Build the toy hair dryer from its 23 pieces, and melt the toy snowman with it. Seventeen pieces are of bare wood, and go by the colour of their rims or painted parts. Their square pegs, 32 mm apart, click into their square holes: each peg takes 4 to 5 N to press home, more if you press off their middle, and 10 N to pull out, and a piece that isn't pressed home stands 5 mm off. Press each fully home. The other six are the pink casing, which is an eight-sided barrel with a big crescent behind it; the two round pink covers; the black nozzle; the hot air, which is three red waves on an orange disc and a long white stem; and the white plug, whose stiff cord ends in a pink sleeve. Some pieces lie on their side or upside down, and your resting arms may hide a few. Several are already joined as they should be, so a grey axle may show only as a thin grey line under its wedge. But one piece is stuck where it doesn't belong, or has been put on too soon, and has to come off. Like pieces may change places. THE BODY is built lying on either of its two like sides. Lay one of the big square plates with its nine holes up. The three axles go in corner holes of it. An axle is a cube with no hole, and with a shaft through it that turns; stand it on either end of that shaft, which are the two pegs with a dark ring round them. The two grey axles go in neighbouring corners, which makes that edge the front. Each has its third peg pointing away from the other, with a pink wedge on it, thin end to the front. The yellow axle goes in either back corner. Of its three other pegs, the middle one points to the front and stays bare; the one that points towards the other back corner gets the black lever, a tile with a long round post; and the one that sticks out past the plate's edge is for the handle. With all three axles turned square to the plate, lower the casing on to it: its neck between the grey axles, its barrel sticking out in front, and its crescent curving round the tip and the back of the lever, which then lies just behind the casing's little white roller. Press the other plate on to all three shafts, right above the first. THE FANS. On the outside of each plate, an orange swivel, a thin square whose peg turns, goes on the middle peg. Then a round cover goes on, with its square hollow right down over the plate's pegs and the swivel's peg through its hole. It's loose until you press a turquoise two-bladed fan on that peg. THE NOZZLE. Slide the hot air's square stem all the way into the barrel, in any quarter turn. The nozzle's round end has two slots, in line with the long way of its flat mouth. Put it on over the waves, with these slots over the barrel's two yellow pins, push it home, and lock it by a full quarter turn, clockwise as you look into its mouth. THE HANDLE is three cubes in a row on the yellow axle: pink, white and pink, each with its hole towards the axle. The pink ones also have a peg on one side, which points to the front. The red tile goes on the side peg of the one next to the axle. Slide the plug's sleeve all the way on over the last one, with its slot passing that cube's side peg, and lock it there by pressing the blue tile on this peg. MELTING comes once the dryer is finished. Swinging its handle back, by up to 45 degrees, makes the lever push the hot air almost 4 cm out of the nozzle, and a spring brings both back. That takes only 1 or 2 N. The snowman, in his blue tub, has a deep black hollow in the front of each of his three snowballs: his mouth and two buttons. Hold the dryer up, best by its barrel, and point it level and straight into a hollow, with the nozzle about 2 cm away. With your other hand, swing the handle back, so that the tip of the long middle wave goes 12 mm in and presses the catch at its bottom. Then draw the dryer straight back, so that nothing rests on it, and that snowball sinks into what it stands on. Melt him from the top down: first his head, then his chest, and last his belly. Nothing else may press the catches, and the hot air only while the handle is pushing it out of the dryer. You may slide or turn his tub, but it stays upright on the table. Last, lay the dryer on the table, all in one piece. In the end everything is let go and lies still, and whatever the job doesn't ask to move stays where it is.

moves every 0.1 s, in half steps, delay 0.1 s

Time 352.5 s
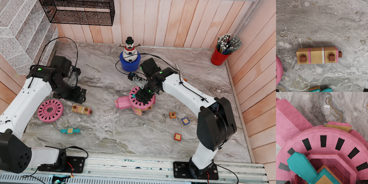C560 R507683354468593520555501584069 L430674344510598520597495475089

R491382497503516520490 L536474486509500458500
R487394486499534541490 L540480483507502456500
R487400472494550558490 L542482483506502454500
R481404459486566582490 L544482482506502454500
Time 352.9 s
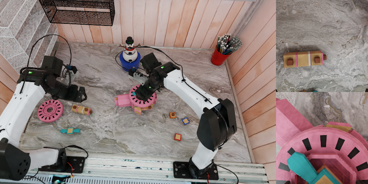C560 R507676352466592518562507578069 L433670343527593524595478477091

R474410458479576599490 L546478482508502454500
R466412467470576609490 L546474484508502452500
R455406477467572615490 L544474486508502452500
R448394483461560616490 L544474486508500452500
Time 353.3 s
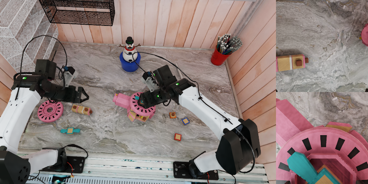C560 R509676340446581521579541545069 L438667342545585528589461476091

R446384481460552619490 L544474486508500452500
R448376479455538615490 L544470486508500450500
R452372472453528614490 L543468489510500450500
R456370469450514608490 L543468489510502450500
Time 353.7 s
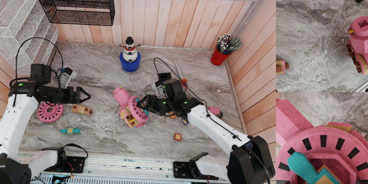C560 R507676333423560523561579500069 L442664340561573531579444476091

R461368464451504604490 L544466486510502450500
R466368465459494590490 L542464487510502450500
R470370467469486578490 L541462489510502450500
R477374474486484561490 L539462489510500450500
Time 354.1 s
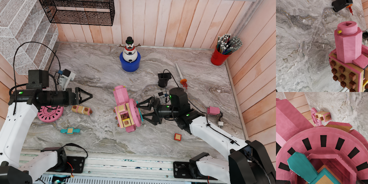C560 R503672326407533516523587458069 L447660338576555535564427476091

R484384480498484549490 L539460489510502450500
R490400488510486537490 L537460490512502451500
R495414493517488528490 L537456492512502451500
R497424494522490523490 L537456490512502451500
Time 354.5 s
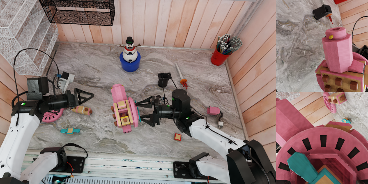C560 R501667324403521511512585448069 L451657337584537539548416475091

R497430496526492520490 L537452490514504451500
R498434498525492518490 L537448490514504451500
R498436498525492516490 L535446490514504453500
R498436498527492516490 L537448494516504461500
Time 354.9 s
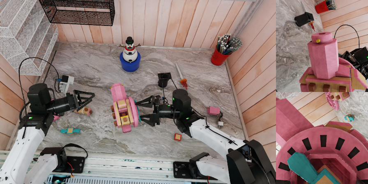C560 R501666324403519511511585448069 L456655336589517542529408475091

R500438500527494516490 L538448499515504469500
R500438500527494516490 L536456506515502479500
R498438500527494516490 L528468511514498487500
R498438500527494516490 L516484509509496492500
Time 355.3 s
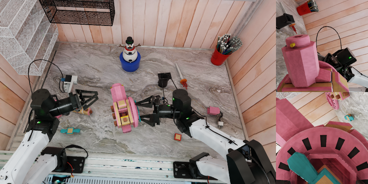C560 R501666324402519511511585448069 L461649335592505538517406470091

R498438500527494516490 L507492505507496495500
R500438500525494516490 L502496500506496497500
R500438500525494516490 L501496496508498497500
R500442500525494514490 L503498495
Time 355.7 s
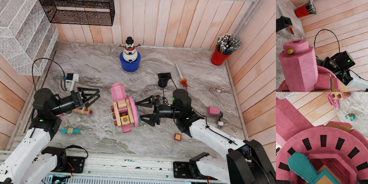C560 R501665324402518510510585449069 L462649337592503540516406470091

R498444500524494512490 L503498493
R498446500524496512490 L503500493
R498446500524496512490 L503500493
R498446500524496512490 L503502493
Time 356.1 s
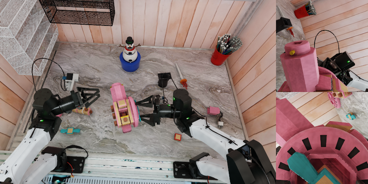C560 R501665324402518510510585449069 L462648337592503540516406470091

R498446500524496512490 L503502493
R498446500524496512490 L503502493
R498446500524496512490 L503502493
R498450502522496512490 L503502493
R498458502518496509490 L503500493
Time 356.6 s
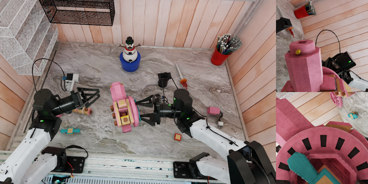C560 R501663324402516510509587452069 L462649337592502540516406469091

R499470506513498506490 L501496496
R499478506509500505490 L502494498
R499480508509502503490 L500498500
R499480508509502503490
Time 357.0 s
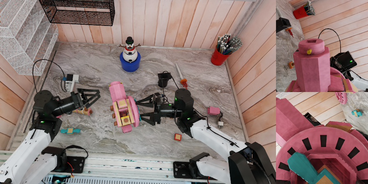C560 R501660323401513508508589455069 L463649336592501540515407468091

R499482508509502503490
R500482510507502503490
R500482510507502503490
R500482510507502503490
R500482510507502503490
R500484510507502503490
R499484508507502503490
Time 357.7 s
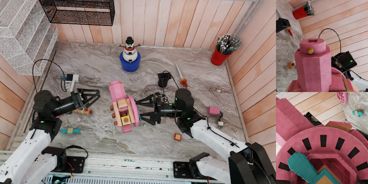C560 R501660323401513508508589456069 L463648336592501540515407467091

R499490506
R499494504
R499496504
R499496504
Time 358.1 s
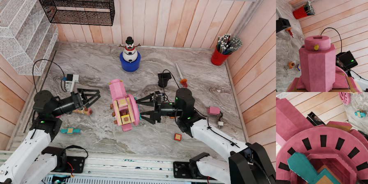C560 R501659324401511509507590458069 L463648336592501540515407468091

R499496504
R499496504
R499496504
R499496504
R498496502
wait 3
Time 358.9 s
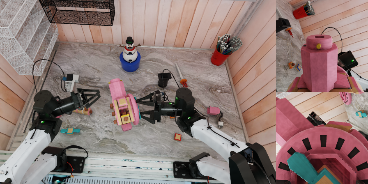C560 R501658324401511509506591458069 L463648336592501540515407468091

hold
L520502509
R500500500 L540504518
L553504525500500498500
L553500537501496496500
L532486533507494495500
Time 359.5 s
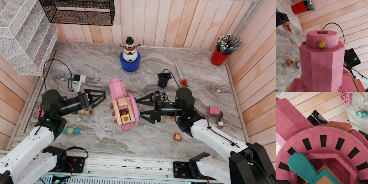C560 R501658324401511509506590458069 L471654338593504536515405472091

L512470524511492494500
L501458516515494495500
L500464512511496496500
L500468510510498496500
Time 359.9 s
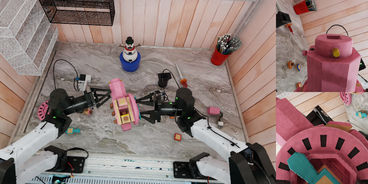C560 R501658324401511509506591458069 L473653339592503538515405471091

L501472508510498496500
L501474508508498499500
L501476508508498499500
L499476506506498499500
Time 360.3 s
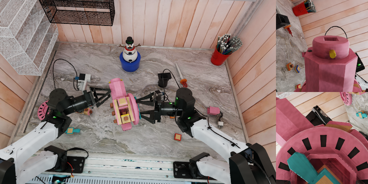C560 R501658324401511510506591458069 L473653339592502538514406470091

L501476506506498499500
L501476506506500499500
L501478506506500499500
L501480506
L501480506
L501480506
L501480506
L501480506
L501480506
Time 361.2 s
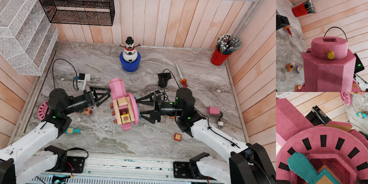C560 R501658324401511510506591458069 L473652340592501539514406469091

L501484506
L501488504
L501488504
L501488504
L501488504
L501490504
L501488504
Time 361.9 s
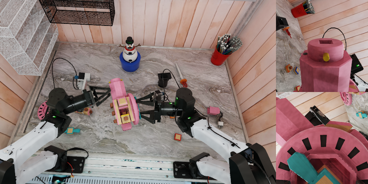C560 R501658324401511510506591458069 L473651340592501539514406468091

L501492504
L500494502
L500494502
L500496502
L500496502
L500496502
L500496502
L500496502
L500496502
hold
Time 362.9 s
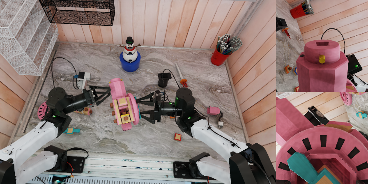C560 R501658324401511510506591458069 L473650340592500539514406468091

hold
hold
L509500507
L520500511
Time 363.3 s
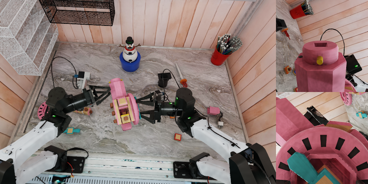C560 R501658324401511510506591458069 L473650340592500539514407467091

L529500513
L531500513
L529496515
L529490517506498497500
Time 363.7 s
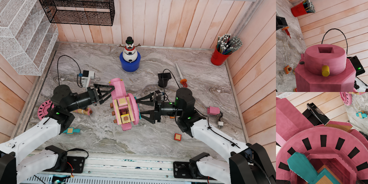C560 R501658324401511510506591458069 L478651342593502538515406470091

L520488513508498497500
L510486508508496497500
L503486504508496497500
L500488502506498497500
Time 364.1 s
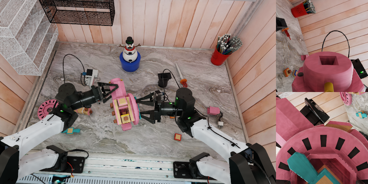C560 R501658324401511510506591458069 L480651344592502538515406470091

L502488500506500497500
L502488500506500497500
L502488500506500497500
L502488500
L502490500
L502490500
L502490500
L502490500
L502490500
L502490500
L502492500
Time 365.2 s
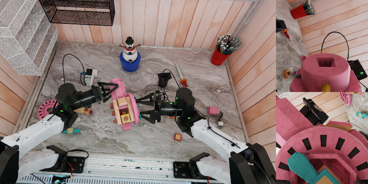C560 R501658324401511510506591458069 L480650344592501539515406468091

L502494500
hold
hold
L502498498500500500460
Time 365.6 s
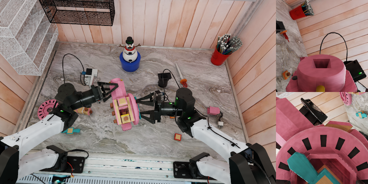C560 R501658324401511510506591458069 L480650344592501539514407467091

L502498498500500500460
L500498500500500500475
L500500500500500500488
L500498498500500500488
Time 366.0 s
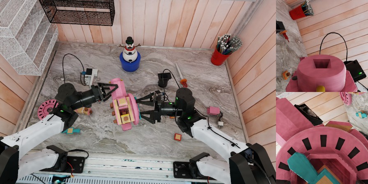C560 R501658324401511510506591458069 L480650344592501539514407467060

L500498498500500500488
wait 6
R500500500500500500514
R500500500500500500513
R500500500500500500510
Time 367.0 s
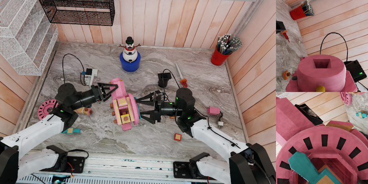C560 R501657324401510510506591459081 L480650344592502539515407468060

R500506500 L500494500
R500506500 L500494500
R500506500 L500494500
R508504499 L500494500
R516504499 L500494500
R534502496 L500494500
R552502495 L500496500
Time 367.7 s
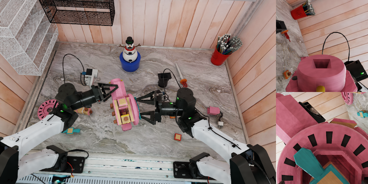C560 R503656324401510509505591459081 L480650344592501540515406468060

R564506493497500494500 L500496498
R563522487492496491500 L500494498
R551536489491492481500 L502500502498500502490
R541538493492490475500 L505504503495500509490
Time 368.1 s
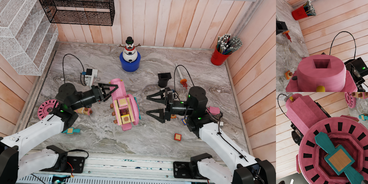C560 R512653324401509512504593465081 L480651344592502540517407468060

R534536494495488470500 L512518508488498524490
R533548490492488467500 L517524515484494537490
R534560484488488466500 L520534519482492550490
R535562480488490464500 L516550520476490559490
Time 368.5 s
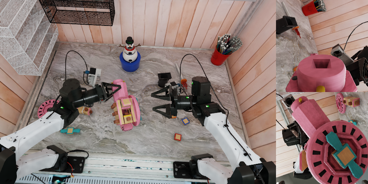C560 R517653328403520511517594472081 L482653346590516540528408472060

R537556477490490463500 L514570520470490564490
R539552477491490461500 L511586518467488569490
R539548479491490461500 L506592513466488571490
R539546479491490461500 L504586511465488569490
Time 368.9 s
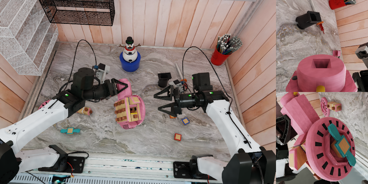C560 R522656329407535509532592477081 L487660349579546540556419483060

R539546479492490463500 L502578512467488569490
R541544479492490463500 L500572512469488568490
R541542481492492463500 L499570508469488568490
R542538483492492463500 L495572505469488568490
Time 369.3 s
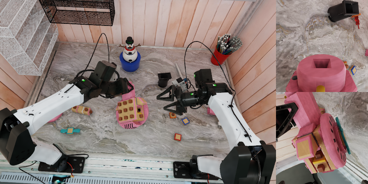C560 R528659330415551509550585484081 L492670354554577534583444496060

R542536483490492463500 L492572499467488569490
R542538483490492463500 L487574496466486571490
R542538483490492463500 L484570493465486569490
R543538480488492464500 L478568490465486569490
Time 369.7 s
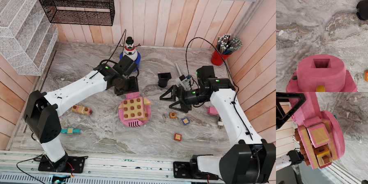C560 R532661332424564511563577490081 L497679358527593526596471504060

R544536482488492464500 L468556481469486558490
R546536482488492464500 L459546473472488549490
R545536480490492463500 L453530465476492537490
R545536480490492463500 L455518465480494526490
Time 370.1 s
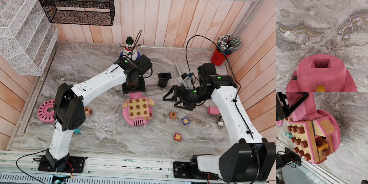C560 R537663333433573512573568495081 L499684360509597521599489509060

R545536480489492461500 L462514468483496519490
R545534480489492461500 L467514471485496517490
R545534480489492461500 L471512475486496515490
R545534480490492463500 L473512474488498514490
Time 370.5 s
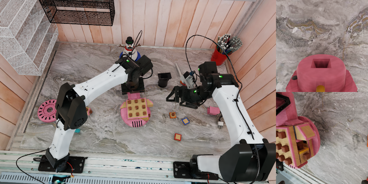C560 R542665335446582516583555500081 L497685359505598518599493511060

R545532480490492463500 L474514476488498512490
R545532480490490463500 L476514476488498512490
R544530482492490463500 L475514474486498513490
R544528482491490461500 L475514474486498513490
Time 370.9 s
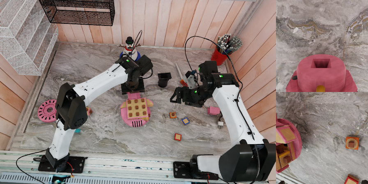C560 R548668336459589518591541503081 L497684359505598519599493511060

R542528483493490461500 L475514474488498512490
R544526484494490463500 L475514474488498512490
R546526484495490462500 L475514474486498513490
R546526482495490462500 L475514474486498513490
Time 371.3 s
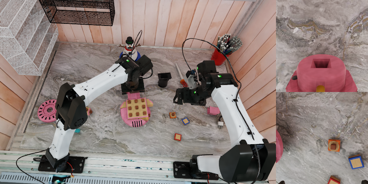C560 R553670337473594521596526508081 L497684359505598519599493511060

R545528480495490460500 L475514474486498513490
R545532478493490461500 L475514474486498513490
R540532475490492465500 L475514474486498513490
R534530474489494471500 L478514477488498512490
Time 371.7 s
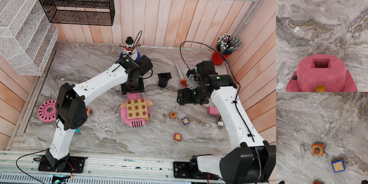C560 R558671339486596526599511512081 L496684359504598518599494511060

R526524473486496478500 L482512481490500510490
R519522470485496484500 L487510486493500507490
R513520469484496489500 L490506490495500505490
R511520468484496491500 L492504491
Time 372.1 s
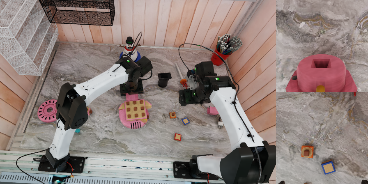C560 R561672340494596528599503513081 L495686357501599515599498512060

R508520466483496493500 L492504491
R508522464483498493500 L492504491
R508522464481498493500 L492504491
R508522464481498493500 L492504491
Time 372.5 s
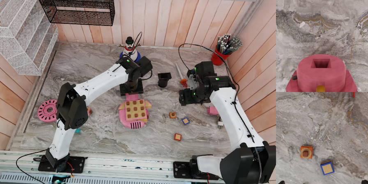C560 R561671340494596529599502514081 L494685357500599515599498512060

R508522464481498493500 L493504493
R508522464481498493500 L495504495
R508522464481498493500 L497504496
R508522464481498493500
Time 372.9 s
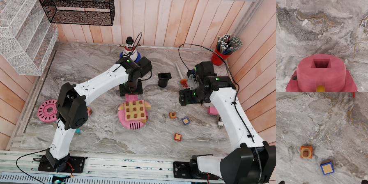C560 R561671340494596529599502514081 L494686356499599513599500512060

R508522464481498493500
R506520466483498493500
R505518471485498495500
R503512481489498498500
